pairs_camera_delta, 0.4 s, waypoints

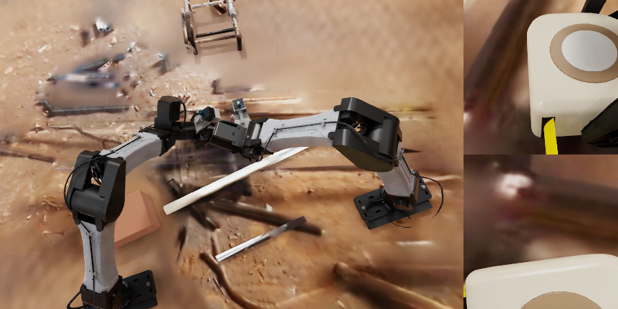R 41 -66 899, -3 -25 97, 97 -22 -3, 69. L -32 -78 915, 90 -5 43, 21 92 -33, 15. Camera 856, -9 -31 -95

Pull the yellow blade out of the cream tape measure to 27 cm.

R: position x=+1 y=-4 z=-1 rotation rx=+0.6 ry=+0.3 rz=+0.7 grip=-14 | L: position x=-100 y=+49 z=-18 rotation rx=-2.1 ry=+2.2 rz=+2.4 grip=-15
